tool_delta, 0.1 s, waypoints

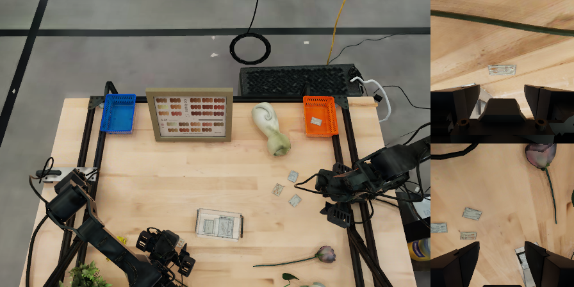R 300 882 201, -31 94 -15, -31 -24 -92, 49. L -139 1010 113, 29 78 55, -88 -1 47, 59. Camera 1047, -1 91 40, 100 1 0

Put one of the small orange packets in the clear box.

R500500500500500500499 L501501502499499500501
